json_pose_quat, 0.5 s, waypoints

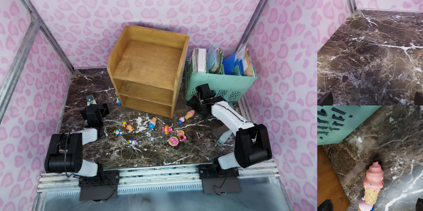R 321 -230 95, 36 8 -93, -63 -71 -30, 92. L 381 350 92, 83 33 -44, 32 -94 -8, 92. Camera -110 2 972, 47 -2 -88, -6 -100 -1
{"right": {"position": [0.321, -0.230, 0.095], "rotation": [0.104, -0.912, 0.365, -0.154], "gripper": 0.092}, "left": {"position": [0.381, 0.350, 0.092], "rotation": [0.122, -0.841, -0.118, -0.513], "gripper": 0.092}}

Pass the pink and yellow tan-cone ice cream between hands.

{"right": {"position": [0.311, -0.212, 0.095], "rotation": [0.058, -0.893, 0.442, -0.063]}}
